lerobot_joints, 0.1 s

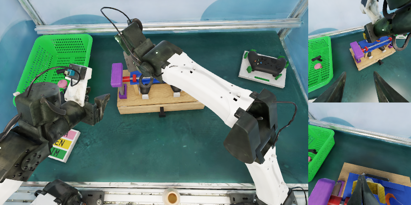R joints 47 129 124 -40 23 21, 453 88 202, 73 21 -65, 29 -96 1, 0. L joints -24 47 47 -30 -2 -1, 272 193 250, 81 -31 -50, -36 -93 0, 59. Camera 2 6 708, 47 5 -88, 2 -100 -5
{"right_j1.pos": 47.2, "right_j2.pos": 129.0, "right_j3.pos": 124.1, "right_j4.pos": -40.3, "right_j5.pos": 22.8, "right_j6.pos": 20.8, "right_grip.pos": 0, "left_j1.pos": -23.7, "left_j2.pos": 47.2, "left_j3.pos": 46.7, "left_j4.pos": -30.1, "left_j5.pos": -2.0, "left_j6.pos": -1.2, "left_grip.pos": 65}

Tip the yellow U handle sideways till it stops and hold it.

{"right_j1.pos": 47.8, "right_j2.pos": 128.8, "right_j3.pos": 123.4, "right_j4.pos": -39.2, "right_j5.pos": 22.0, "right_j6.pos": 20.9, "right_grip.pos": 0, "left_j1.pos": -23.7, "left_j2.pos": 47.2, "left_j3.pos": 46.7, "left_j4.pos": -30.1, "left_j5.pos": -2.0, "left_j6.pos": -1.2, "left_grip.pos": 66}
